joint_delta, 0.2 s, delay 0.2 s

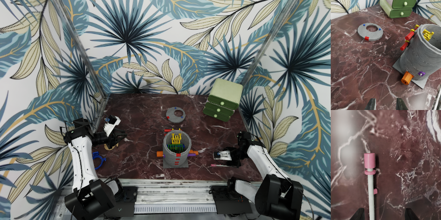R joints -15 66 35 -59 -16 -104, 165 -303 59, 7 26 -96, 100 -3 6, 44. L joints 29 67 63 -77 60 69, 238 266 254, 45 -74 -50, -78 -60 19, 22. Camera -99 68 890, 61 -2 -79, -1 -100 2

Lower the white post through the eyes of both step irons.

R501499499462492501501 L500500500500500500499
